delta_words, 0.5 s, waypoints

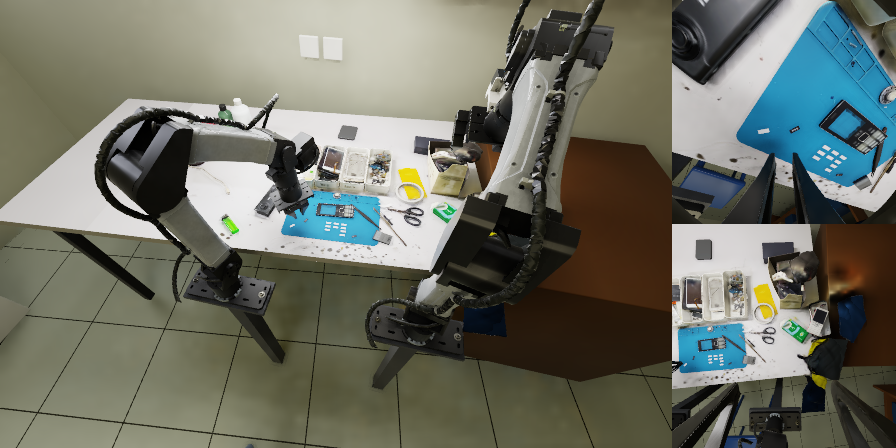R 283 343 452, 10 88 46, 98 1 -22, 93. L -108 598 502, 8 99 10, 87 -12 47, 20. Camera 654, 0 79 61, 100 0 0

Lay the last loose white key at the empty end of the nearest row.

R right 0 L left 17 down 23 tipnear 3 ccw 8 tipleft 2 close 1
